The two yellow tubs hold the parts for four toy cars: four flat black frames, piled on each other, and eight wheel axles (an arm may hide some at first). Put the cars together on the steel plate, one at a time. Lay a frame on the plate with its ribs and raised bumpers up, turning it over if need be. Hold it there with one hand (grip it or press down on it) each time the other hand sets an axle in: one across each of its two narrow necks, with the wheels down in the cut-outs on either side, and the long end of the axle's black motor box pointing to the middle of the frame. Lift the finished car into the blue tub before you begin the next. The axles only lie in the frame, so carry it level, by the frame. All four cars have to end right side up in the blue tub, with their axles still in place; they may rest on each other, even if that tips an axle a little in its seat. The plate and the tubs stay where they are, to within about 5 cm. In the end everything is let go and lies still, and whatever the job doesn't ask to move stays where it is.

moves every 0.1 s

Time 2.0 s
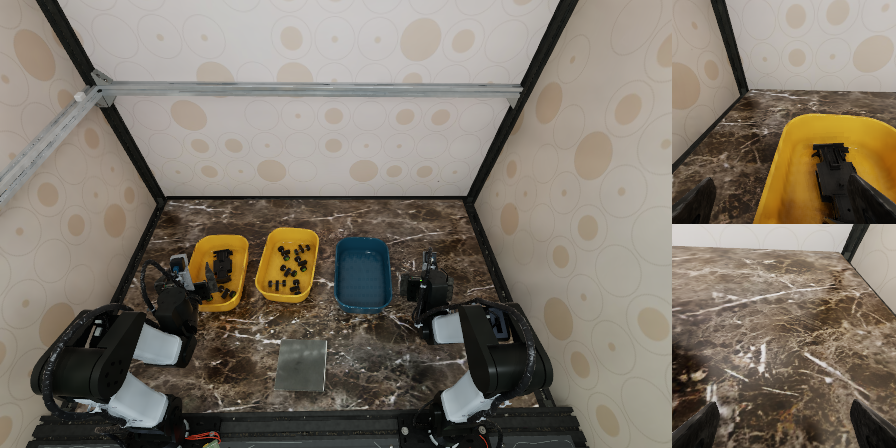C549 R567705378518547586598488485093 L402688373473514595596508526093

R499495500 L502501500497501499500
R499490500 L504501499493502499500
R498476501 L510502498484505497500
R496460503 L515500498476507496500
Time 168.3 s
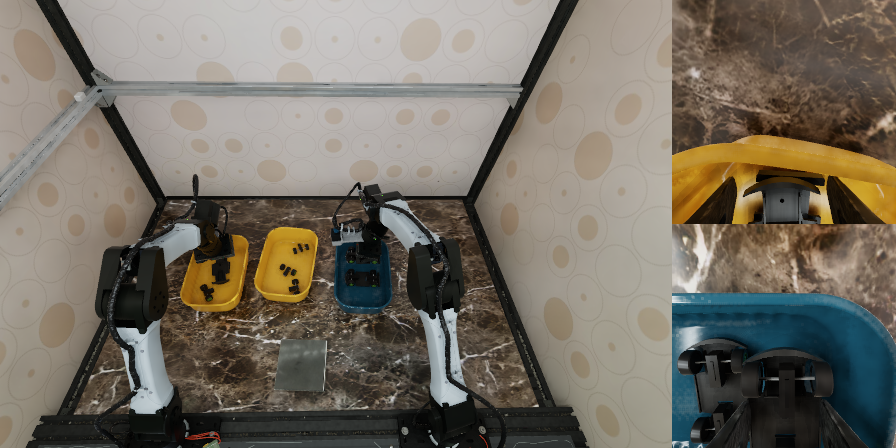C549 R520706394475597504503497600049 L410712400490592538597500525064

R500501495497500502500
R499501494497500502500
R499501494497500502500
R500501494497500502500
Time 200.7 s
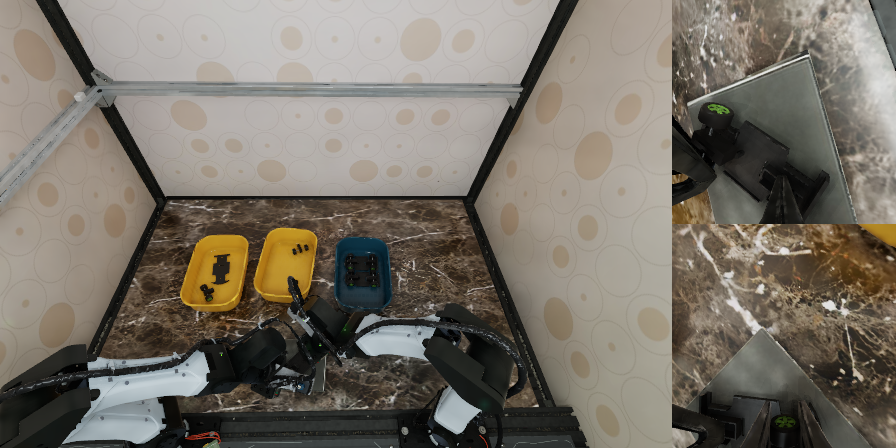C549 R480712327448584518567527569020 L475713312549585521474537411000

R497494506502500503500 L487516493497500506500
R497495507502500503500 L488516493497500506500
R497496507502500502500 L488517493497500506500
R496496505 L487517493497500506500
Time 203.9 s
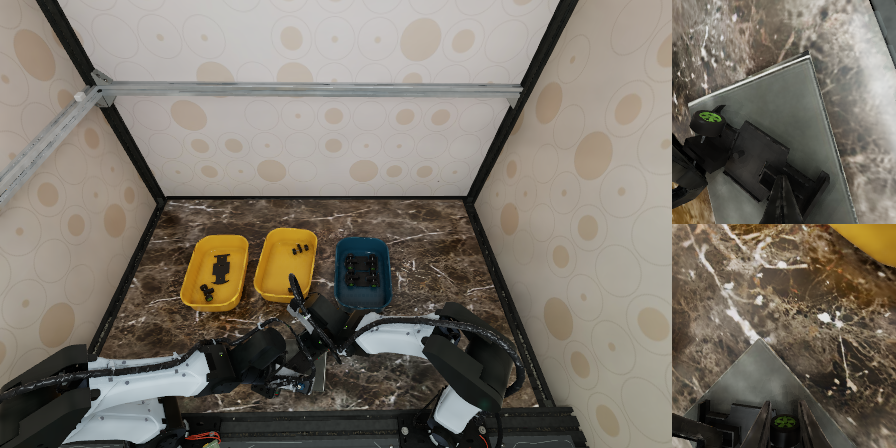C549 R479711329447582519567527570020 L475713312549584521474538411000

R500500500 L487516493497500507500
R500501500 L487516493497500507500
R500502499 L487516493497500507500
R501503499 L487516494497499507500
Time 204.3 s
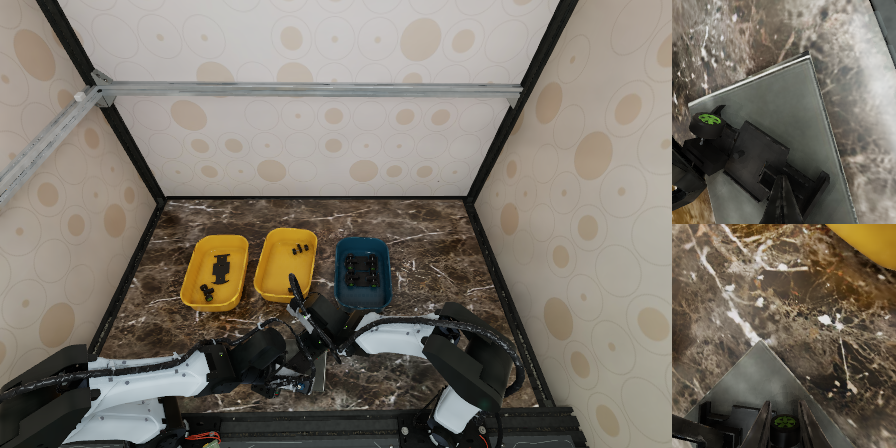C549 R479711329446582520566527570020 L475713312549584521474538411000

R502504498 L487516494497499507500
R503505497 L487516494497500507500
R503506497 L487516494497500507500
R504507496 L487516494497500507500
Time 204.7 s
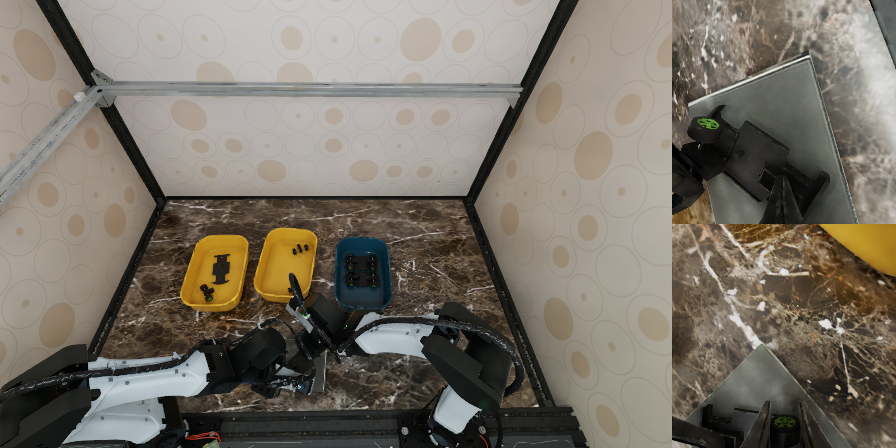C549 R478711330445581520566527570020 L475713312549584521474538411000

R505507496 L487516494497499507500
R505507496 L487516494497499507500
R505507496 L487516494497499507500
R506507495 L486516494497500507500
R506507495 L486516494497499507500
R506507495 L487516494497500507500
R506507495 L487516493497500507500
R506507495 L487516494497500507500
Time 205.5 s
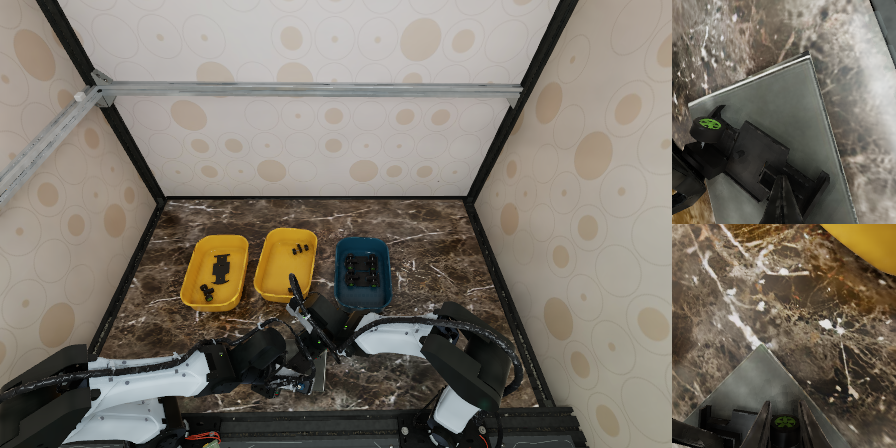C549 R478711330445581520566527570020 L475713312549584521474538411000

R505506496 L487516494497500507500
R503503498 L487516494497499507500
L487516493497500507500
L487516493497500507500
L486516494497499507500
R501501498 L486516494497499507500
R501501498 L487516494497499507500
R502501498 L487516494497499507500
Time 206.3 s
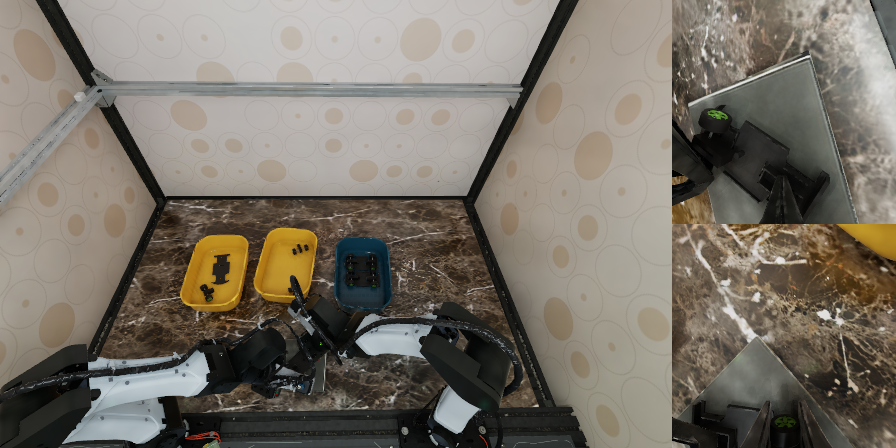C549 R480713329446582519566527570020 L475713312549584521474538411000

L486516494497499507500
L486516494497499507500
L486516494497500507500
L486516494497500507500
L487516494497500507500
L487516493497500507500
L487516493497500507500
L487516493497500507500
L487516494497499507500
L487516494497499507500
L486516494497499507500
L486516494497499507500
L486516494497499507500
L487516494497500507500
R501499499500500500514 L486516494497500507500
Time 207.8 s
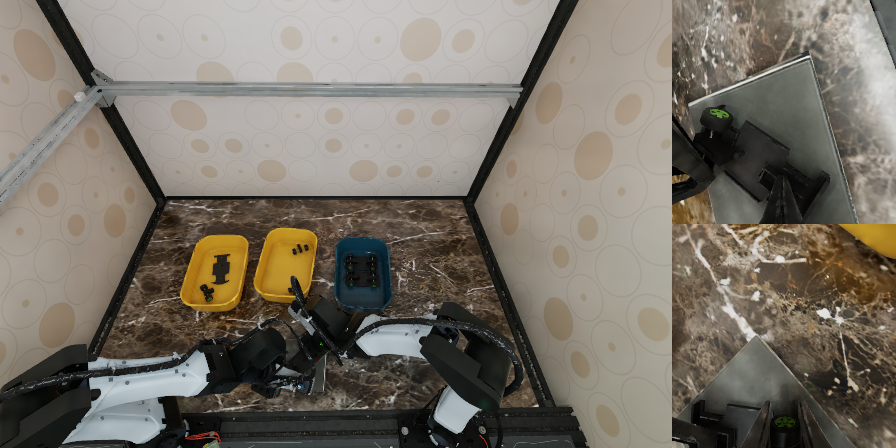C549 R480713329446582520566527570020 L476713312550584521474538411000

R501499500500500500510 L487516494497500507500
R501500500500500500506 L486516493497500507500
L487516493497500507500
L486516493497500507500
L486516493497499507500
L486516494497499507500
L486516494497499507500
R501499500 L486516494497500507500
R501498500 L486516494497500507500
R501494500 L489514495498500506500
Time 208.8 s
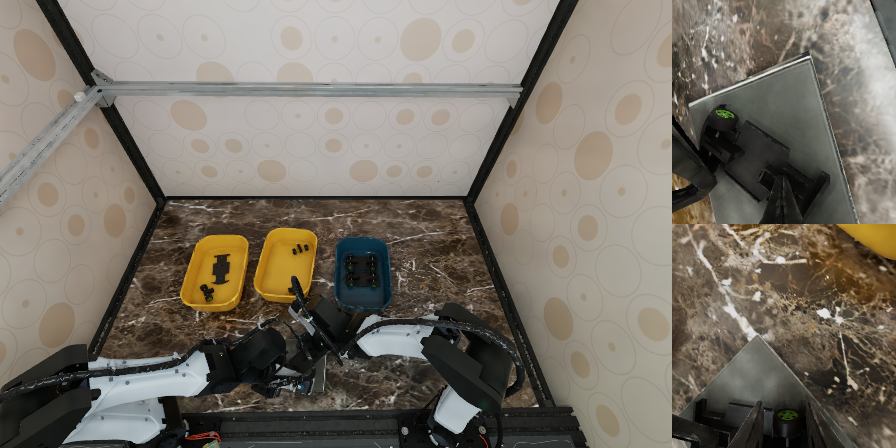C549 R480712329446582520566527570031 L476713312550584521474538411000

R502490501 L492511495498500504500
R502487502 L495505497499500502500
R502485504 L499500500501500499500
R499485505 L501494501502500497500
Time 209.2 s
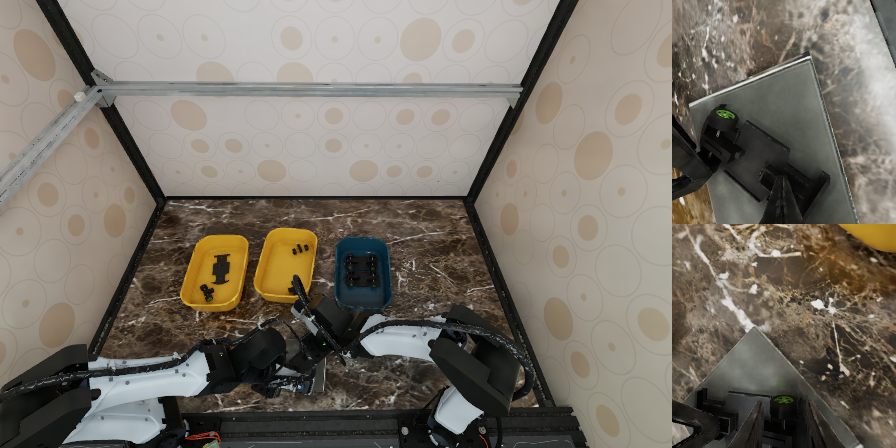C549 R483711328448583519567527569031 L476713312550584521474538411000

R496484506 L504488502503500495500
R493485506 L504483502504500493500
R491485507502499503500 L504480502504500493500
R491486507502499503500 L498481499503500495500
